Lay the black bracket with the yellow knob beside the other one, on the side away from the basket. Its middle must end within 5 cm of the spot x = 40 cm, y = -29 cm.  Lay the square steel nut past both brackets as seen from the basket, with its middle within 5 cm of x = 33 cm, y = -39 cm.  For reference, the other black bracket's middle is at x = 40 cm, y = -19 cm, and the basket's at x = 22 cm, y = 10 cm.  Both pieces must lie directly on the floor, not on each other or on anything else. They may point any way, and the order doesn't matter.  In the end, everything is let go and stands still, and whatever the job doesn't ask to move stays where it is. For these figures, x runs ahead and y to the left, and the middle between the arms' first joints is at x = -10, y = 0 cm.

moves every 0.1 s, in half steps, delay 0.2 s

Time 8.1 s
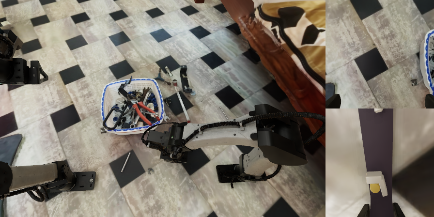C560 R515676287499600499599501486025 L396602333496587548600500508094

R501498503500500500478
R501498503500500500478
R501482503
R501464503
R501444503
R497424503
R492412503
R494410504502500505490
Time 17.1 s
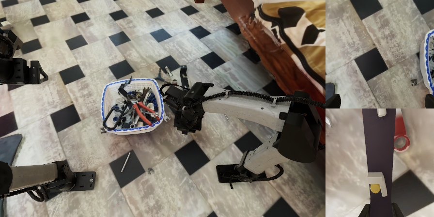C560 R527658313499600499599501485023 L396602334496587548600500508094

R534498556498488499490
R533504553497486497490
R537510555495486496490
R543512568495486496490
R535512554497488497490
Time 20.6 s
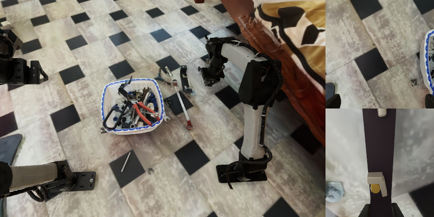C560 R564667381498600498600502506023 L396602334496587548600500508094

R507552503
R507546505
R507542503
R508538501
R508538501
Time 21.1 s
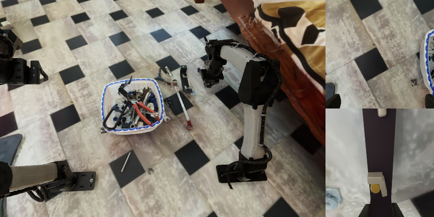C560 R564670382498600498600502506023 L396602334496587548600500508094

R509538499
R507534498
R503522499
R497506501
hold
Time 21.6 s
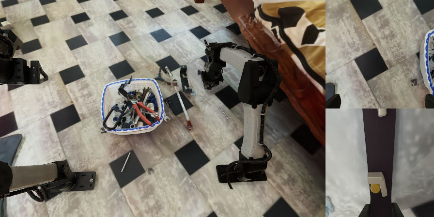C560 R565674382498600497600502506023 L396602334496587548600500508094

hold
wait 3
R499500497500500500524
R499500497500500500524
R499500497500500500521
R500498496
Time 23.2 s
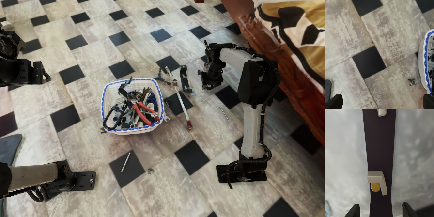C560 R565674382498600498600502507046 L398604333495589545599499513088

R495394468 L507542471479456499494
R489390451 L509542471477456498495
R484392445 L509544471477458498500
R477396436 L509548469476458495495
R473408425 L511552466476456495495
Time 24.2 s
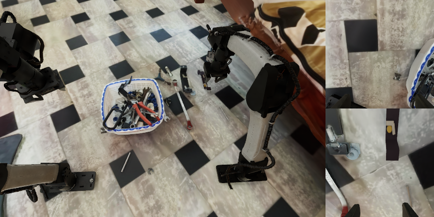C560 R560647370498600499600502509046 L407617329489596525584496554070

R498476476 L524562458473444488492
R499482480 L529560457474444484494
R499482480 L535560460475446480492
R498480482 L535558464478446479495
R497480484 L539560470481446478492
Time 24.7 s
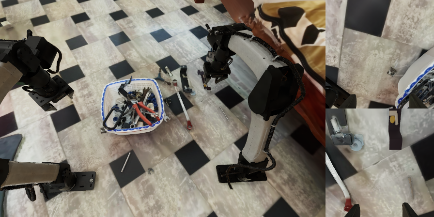C560 R559645367498600499600502508046 L412628325492599509563498578057

R498484489 L541560475483446477494
R498490495 L540558479486446475493
L541558481486448474500
L541556483489448472500
L539554483491446473500
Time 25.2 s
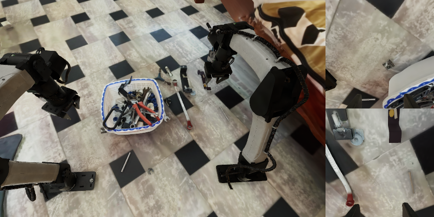C560 R559642365498600498600502506046 L417639321504600499535500594046

R499502504 L537552486495446473500
R499502504 L537550488497444473500
R499502504 L526528493501458479500
R499502504 L522522498503460480500
R500502504 L520520499503464482500
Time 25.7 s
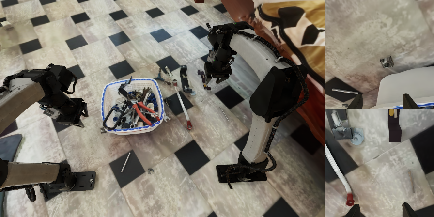C560 R559642365498600498600502506046 L424651319518598497506502600045

L520526493501464481500
L515516493499474485500
L512512496501478487500
L510510495502480490500
L510514491499482491500
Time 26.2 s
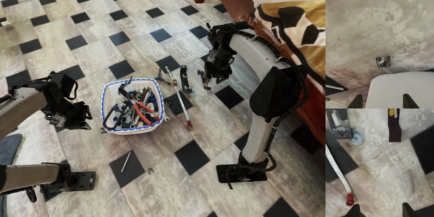C560 R559642365498600498600502506046 L426656319527596503488500599045

L511514489499482491500
L510512491499484491500
L510512491499484491500
L510506491499488491500
L508502490498492493500
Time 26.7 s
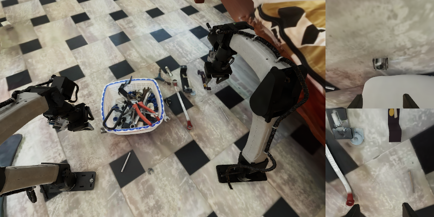C560 R559642365498600498600502506046 L428660320530595507479500598045

L506498489498494495500
L505498487498496495500
L504498484497498497500
L504498482
L504498484
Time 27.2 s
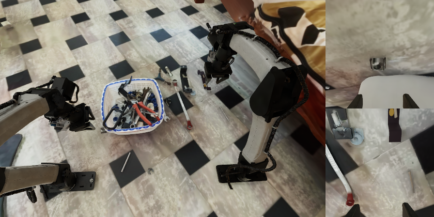C560 R559642365498600498600502506046 L428661321531595509475499597045

L502500488
L502502488
L500502489
L500502489
L499502491
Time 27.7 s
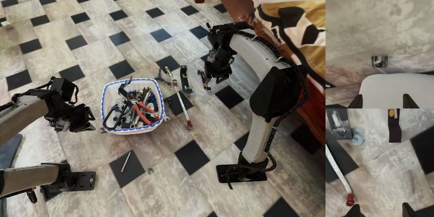C560 R559642365498600498600502506046 L429660320532594509475499597045

L500500496
hold
hold
hold
hold
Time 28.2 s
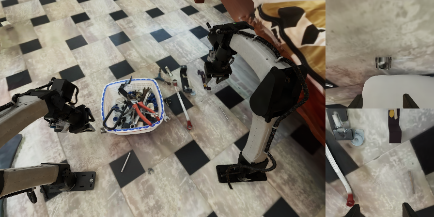C560 R559642365498600499600502506046 L429660319532594508475501597045

hold
L507518505
L512536509500498500500
L517556511
L521562519
L521558525
L517542530509498499500
L514534531509498499500
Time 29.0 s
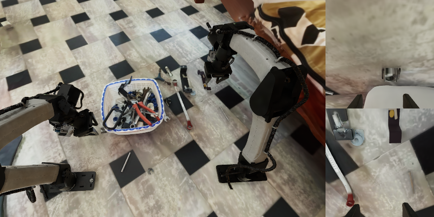C560 R559642365498600499600502506046 L431668317532595504474505597045

L512532526508498501500
L511532521506498500500
L511530517
L508524518
L508524518
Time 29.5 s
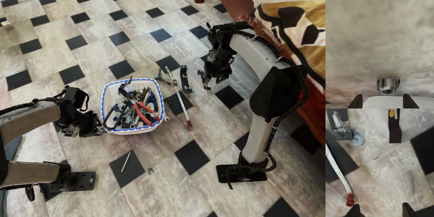C560 R559642365498600498600502506046 L433673318533594506473503596045

L507526515
L508528512
L507524511
L504518512
L502512511
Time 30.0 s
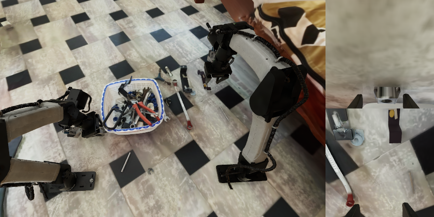C560 R559642365498600498600502506046 L434676319533594507473502596045

L503512510
L501512509
L501512509
L502510507
L500506504
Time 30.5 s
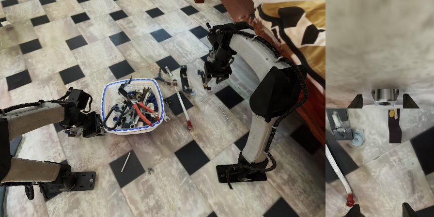C560 R559642365498600498600502506046 L434677320533594508473502596045

L499508502
L499508502
L499508502
L499506502
L499508502
L499508502
L499506502
L499508502
L499508502
L499508502501502503494
L499508502501502503494
L499506502499500502488
L499506497499500502488
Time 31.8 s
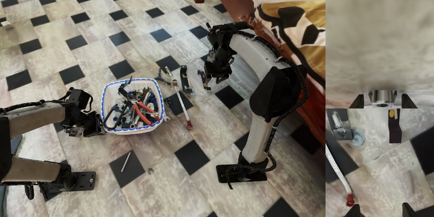C560 R559642365498600498600502506046 L435677321533594509473501596040

L498506493497500503488
L497500492495500502488
L497500492495500502488
L497500492495500502494
L497500492495500502494
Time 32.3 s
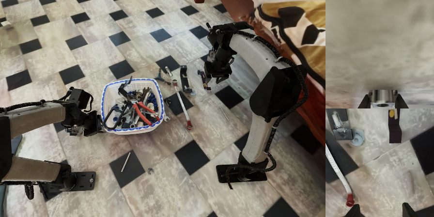C560 R559642365498600498600502506046 L435677322534594510473499596027

L495500492495500502494
L497500492495500502504
L497500492
L497500492
L497500492
L497500492
L497500492
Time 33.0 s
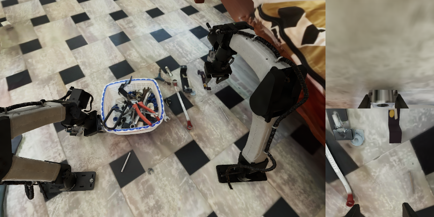C560 R559642365498600498600502506046 L435677322533594509473500596027

L498500495
hold
hold
hold
hold
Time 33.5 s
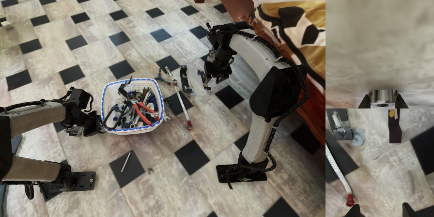C560 R559642365498600498600502506046 L435677321533594508473501596027

L493482495
L486466491
L480446490
L481428499510502497500
L482418514517502496500
L483420517517504496500
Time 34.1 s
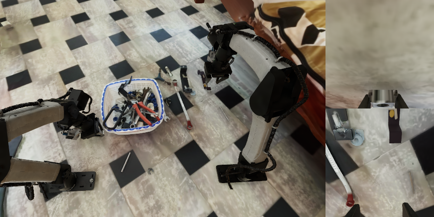C560 R559642365498600498600502506046 L433674316531595501472508596027

L488442515514504497500
L494462517512504496500
L499476519515502495500
L500478528517502496500
L501476532519500494500
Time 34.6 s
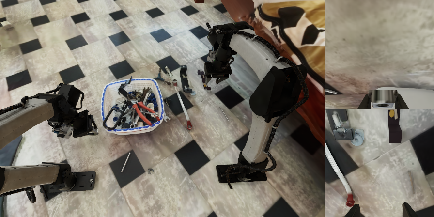C560 R559642365498600498600502506046 L430666314531595501473508596027

L500476534519500494500
L502478533519500494500
L503484527514502497500
L506492519510502495500
L504496517508500497500
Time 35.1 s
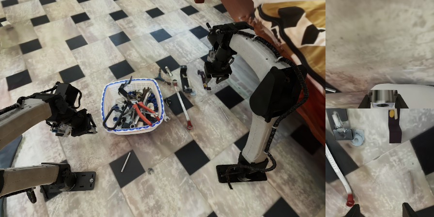C560 R559642365498600498600502506046 L429664316531595504473504596027

L504498512505500498500
L506498507
L505498504
L504498501
hold
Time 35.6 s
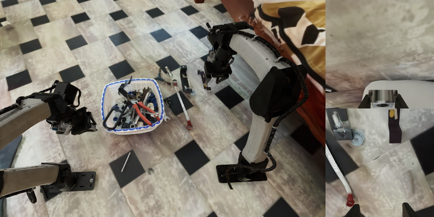C560 R559642365498600498600502506046 L429663318531595508473501596027

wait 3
L511488476498512499500
L519474456498524499500
L532462433498538499500
L538456416496546500500
L530468421491538501500
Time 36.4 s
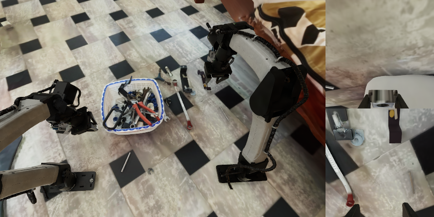C560 R559642365498600498600502506046 L431661317533594509479498598027

L530474420489538502500
L534474417488540504500
L530478426490536505500
L534476427490536505500
L538478427490538505500
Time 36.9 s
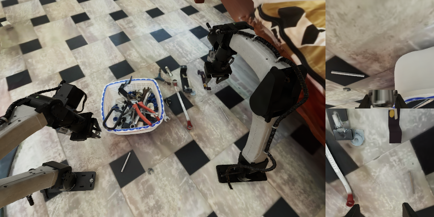C560 R559642365498600498600502506046 L439654307535594502502497600027

L534482434490532505500
L537484437492530505500
L542484439491532507500
L539488446491526507500
L543492454493526508500
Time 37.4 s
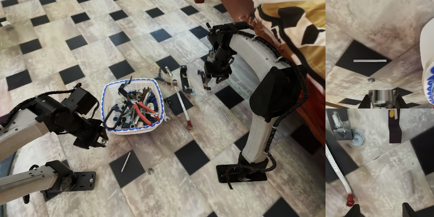C560 R559642365498600498600502506046 L450648295534594492532496595027

L549500456491528512500
L543504461491524512500
L550506470494524511500
L557508474496528509500
L553508479497526507500
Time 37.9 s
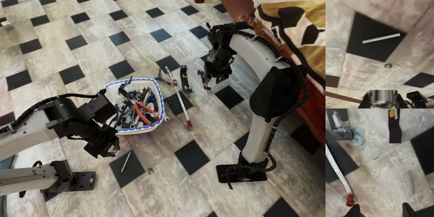C560 R559642365498600498600502506046 L462645286531593483554498584027

L561512485500528506500
L567514487500532504500
L560516488500532504500
L566520491501536503500
L568522489501540503500
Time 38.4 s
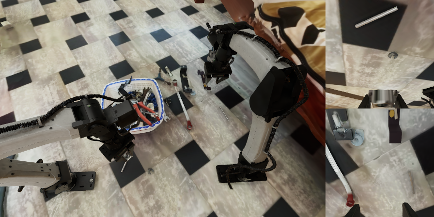C560 R559642365498600498600502506046 L473645282525594476567500574027

L562520489501536503500
L563524487500538504500
L565524486500542504500
L556522487498538506500
L552528481496540509500
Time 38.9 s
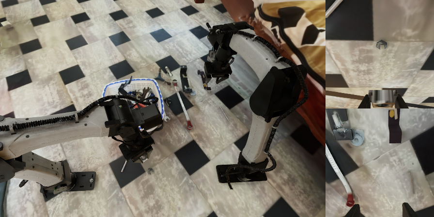C560 R559642365498600498600502506046 L487646281521594473581499558027

L549530478498542512500
L540528479498538512500
L539542476497538514500
L536552479496538516500
L530552482496532516500
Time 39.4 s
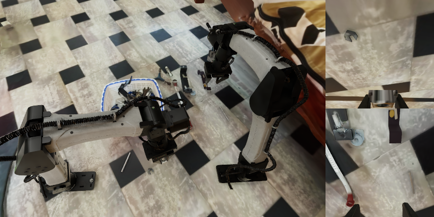C560 R559642365498600498600502506046 L506648280517594470593494536027

L522572481496524516500
L512584481496514516500
L513590483496508516500
L516578487498506510500
L512574490497504507500
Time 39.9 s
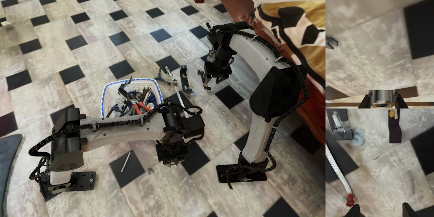C560 R559642365498600498600502506046 L514656278510594468597497523027

L507568492499504504500
L500570494498502506500
L491574490498502510500
L485576488497502514500
L481570488497502514500
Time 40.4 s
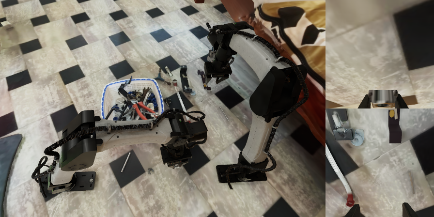C560 R559642365498600498600502506046 L518664278512594468598495521027

L481564488497502514500
L479562488497502514500
L479564488497502514500
L475566486497502514500
L475562486496502516500
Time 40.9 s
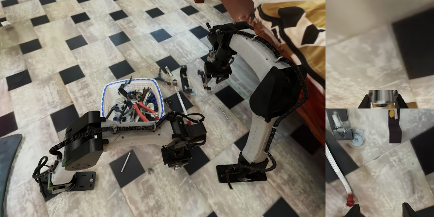C560 R559642365498600498600502506046 L519668278512594468598495521027

L477556487497502514500
L477550487497502514500
L477546487497502514500
L475546486496502516500
L473544486496502516500
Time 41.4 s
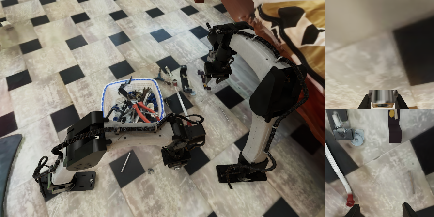C560 R559642365498600498600502506046 L519671278512594468598495521027

L475540486497502514500
L482524491498502510500
L494508498
hold
hold
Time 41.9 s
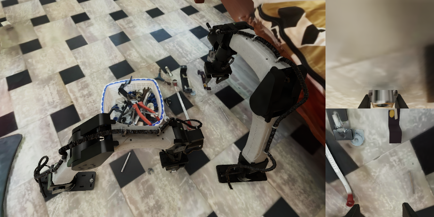C560 R559642365498600498600502506046 L516677276506594466598501521027

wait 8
L499498502500500500519
L499498502500500500519
L499498502500500500512
hold
hold
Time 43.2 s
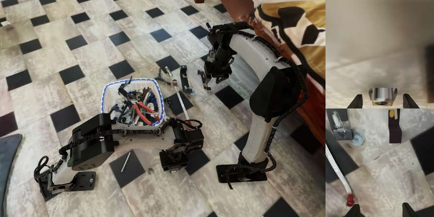C560 R559642365498600498600502506046 L516677276506594466598501520045

hold
R488502476500488500500 L499470504
R477504453500476500500 L499444508
R469506435500466500500 L491420512504502500500
R464490431506462502500 L478406513508502501500
R463476439511460504500 L466396517512502502500
R476476461513472505500 L470406517511502498500
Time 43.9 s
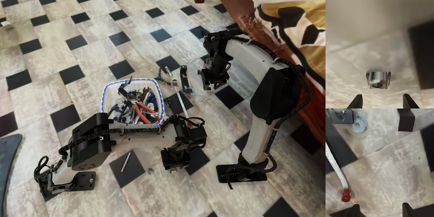C560 R556646358500600493599501516046 L517671277505594466598502519045

R477484459509472504500 L456410520517502496500
R477492453507470503500 L436420523518502498500
R471494440506466502500 L415424526522502500500
R477488453507472503500 L427442524516500502500
R478484455509472505500 L421454523518502503500
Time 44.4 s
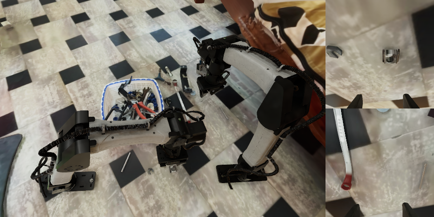C560 R552646348500600494594502534046 L511658278503596472599502517045

R479488454509472505500 L416464524520502503500
R473492441507466505500 L400466522522504504500
R477490453507472505500 L421464522520502499500
R479490454507472505500 L422462524520502497500
R480494452507472505500 L418466525520502499500
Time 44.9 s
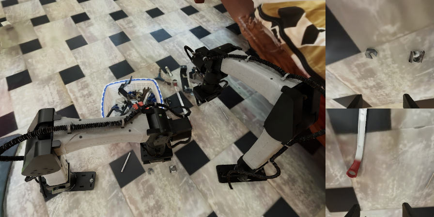C560 R547646339500600495586502550046 L497652280500598481599503514045

R476496440505466504500 L403468525523502502500
R478492451505472504500 L421470523519502501500
R479492454507472505500 L419468523520502499500
R480494450505472504500 L414472523521504501500
R477496438505468504500 L399472524523504502500
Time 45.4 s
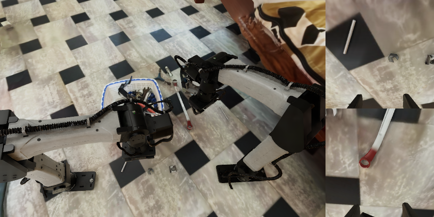C560 R543647330501600495577503564046 L484646282500599489599502513045

R482494452505474504500 L418474520521502501500
R484494453505474504500 L418474520521502501500
R482496451505472504500 L413476521520502503500
R478498440505468504500 L397476523522504504500
R484496451505474504500 L416478519520502503500
